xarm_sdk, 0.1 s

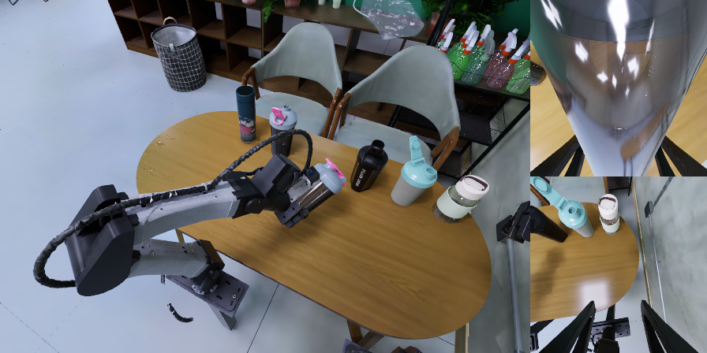R 258 -310 312, 46 -7 -88, -13 -99 2, 60. L 261 99 121, 57 -32 -75, -54 -84 -6, 76. Camera -119 3 714, 56 28 -78, 46 -89 0
right.set_servo_cartesian([258.5, -310.4, 311.8, 179.0, -28.0, -6.8])
right.set_gripper_position(550)
left.set_servo_cartesian([261.0, 99.0, 120.6, -175.5, -40.8, -35.8])
left.set_gripper_position(690)

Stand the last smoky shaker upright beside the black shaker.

right.set_servo_cartesian([258.4, -310.6, 312.0, 179.0, -28.0, -6.8])
right.set_gripper_position(553)
left.set_servo_cartesian([294.8, 66.6, 141.0, -170.6, -52.6, -37.3])
left.set_gripper_position(450)
